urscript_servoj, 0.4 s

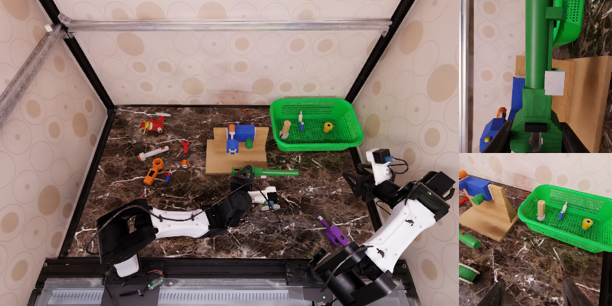R joints -47 68 65 -67 -61 -66, 253 -394 262, 80 40 -45, 43 -90 -2, 53. L joints -68 103 53 33 -45 69, 291 -81 169, 92 -35 -20, -24 -8 -97, 42. Camera -89 -15 912, 53 0 -85, 0 -100 0
servoj([-0.8250, 1.1814, 1.1279, -1.1643, -1.0681, -1.1564]) # right
rq_move(105) # right
servoj([-1.1857, 1.7937, 0.9163, 0.5784, -0.7865, 1.2010]) # left
rq_move(137) # left

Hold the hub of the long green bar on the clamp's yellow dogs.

rq_move(103) # right
servoj([-1.1353, 1.7114, 0.7475, 0.9567, -0.8518, 1.5488]) # left
rq_move(255) # left
